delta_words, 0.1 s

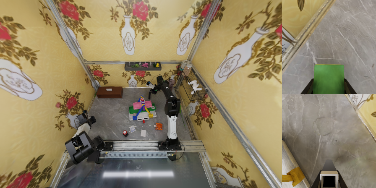R 105 714 645, -52 80 30, 46 -4 89, 22. L -521 829 364, -33 75 58, 87 0 50, 44. Camera 893, 0 76 65, 100 1 0

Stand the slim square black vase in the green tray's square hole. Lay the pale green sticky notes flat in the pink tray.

R right 9 up 34 near 34 tipaway 1 ccw 8 close 22 L right 29 up 10 away 2 tipnear 2 cw 7 tipright 1 close 44
